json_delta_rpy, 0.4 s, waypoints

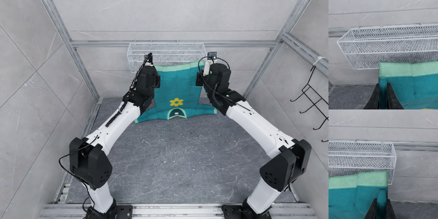R 533 -128 398, 99 1 -13, 1 -100 3, 11. L 540 130 379, 99 1 -16, 0 -100 -4, 12. Camera -47 64 799, 64 0 -77, 0 -100 0

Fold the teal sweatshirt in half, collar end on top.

{"right": {"position": {"x": 2.6, "y": 1.0, "z": 46.7}, "rotation": {"roll": 1.0, "pitch": -9.3, "yaw": 0.0}, "grip": 0.00}, "left": {"position": {"x": -3.0, "y": -0.3, "z": 63.1}, "rotation": {"roll": -1.1, "pitch": -11.1, "yaw": 0.1}, "grip": 0.00}}
